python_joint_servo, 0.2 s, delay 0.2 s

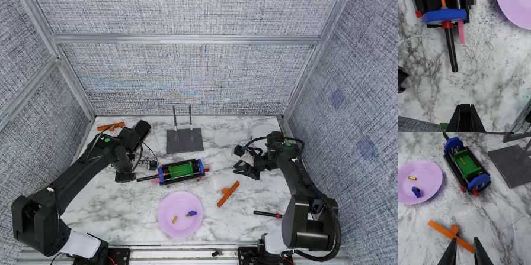R joints -6 85 65 -62 -48 -78, 288 -210 170, 19 73 -66, 97 -25 0, 22. L joints -22 86 77 -74 -3 61, 263 211 161, 13 0 -99, -98 -13 -13, 11. Camera -126 -51 887, 65 -1 -76, -1 -100 1
right.servo_j([-0.104, 1.482, 1.143, -1.078, -0.844, -1.357])
right.gripper.move(0.022)
left.servo_j([-0.377, 1.502, 1.340, -1.298, -0.053, 1.066])
left.gripper.move(0.011)

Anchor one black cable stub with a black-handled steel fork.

left.servo_j([-0.508, 1.824, 1.687, -1.250, 0.184, 0.793])
left.gripper.move(0.000)
